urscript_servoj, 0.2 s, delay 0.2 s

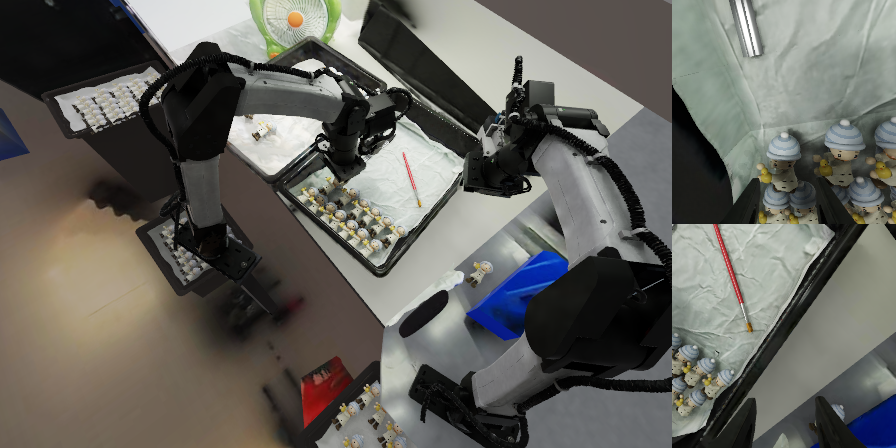R joints 25 107 98 -66 -5 0, 363 -125 160, 18 19 -97, 43 -90 -9, 42. L joints -31 107 77 -61 -5 -7, 297 152 68, 4 8 -100, -41 -91 -9, 40. Camera -84 -76 715, 37 23 -90, 53 -85 0
servoj([0.4293, 1.8663, 1.7020, -1.1582, -0.0929, 0.0074]) # right
rq_move(140) # right
servoj([-0.5384, 1.8627, 1.3471, -1.0653, -0.0888, -0.1152]) # left
rq_move(147) # left

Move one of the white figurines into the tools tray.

servoj([0.2082, 1.4973, 1.5745, -1.2692, -0.0618, -0.0152]) # right
rq_move(141) # right
servoj([-0.5311, 1.9014, 1.3529, -1.0445, -0.1006, -0.0993]) # left
rq_move(145) # left
